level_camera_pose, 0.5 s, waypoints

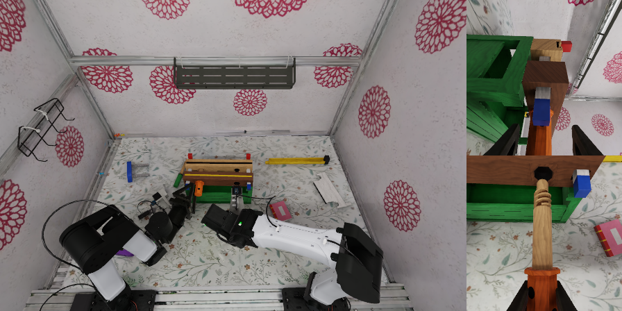R 6 742 347, 1 77 64, 100 -1 0, 25. L -156 735 447, 37 0 93, -1 -100 1, 57. Camera 881, -1 77 64, 100 1 0
R501685337501577564600499500025 L461684362537500593499400501057

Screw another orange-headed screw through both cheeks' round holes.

R501685337501577564600499500000 L463685367538502593503400502058
